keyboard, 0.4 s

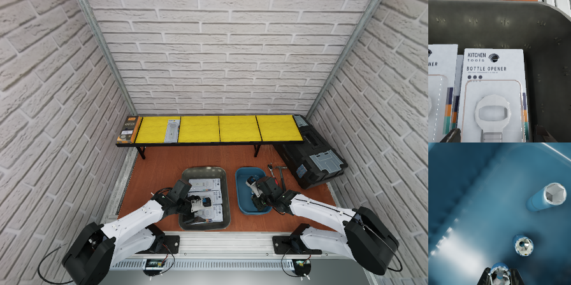R 210 851 328, -29 87 39, 80 -1 61, 18. L -46 825 247, 66 75 1, 5 -3 -100, 59. Camera 886, 1 78 63, 100 -1 0

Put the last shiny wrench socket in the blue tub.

R> x4
